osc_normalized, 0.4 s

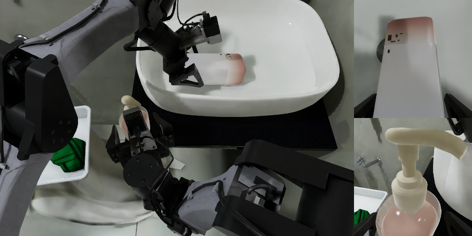R 322 111 57, 92 36 -15, 36 -93 0, 91. L 469 -28 78, -1 -66 -75, -99 -7 7, 91. Camera 57 0 554, 49 3 -87, 3 -100 -2

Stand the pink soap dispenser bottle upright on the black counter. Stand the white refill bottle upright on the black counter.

[0.000, 0.000, 0.000, 0.000, 0.000, 0.000, -0.54, 0.008, 0.005, 0.007, 0.014, 0.001, 0.000, -0.54]
